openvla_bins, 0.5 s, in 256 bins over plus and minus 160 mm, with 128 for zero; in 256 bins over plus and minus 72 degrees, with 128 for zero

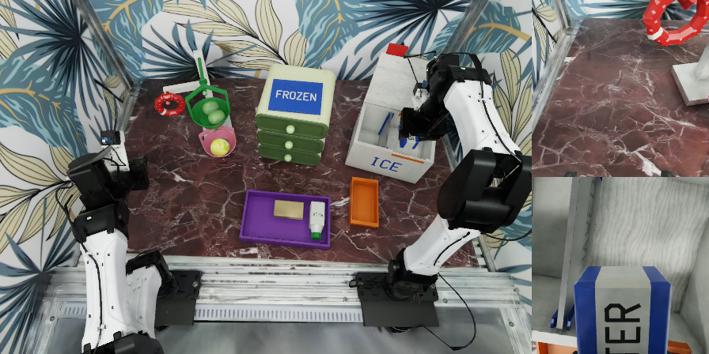R 393 -110 812, 5 32 95, 99 12 -9, 40. L -333 -41 754, -6 -53 84, 100 -6 3, 44. Camera 844, -2 -48 -88

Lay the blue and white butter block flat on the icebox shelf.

140 125 137 127 132 135 102 128 128 128 128 128 128 130
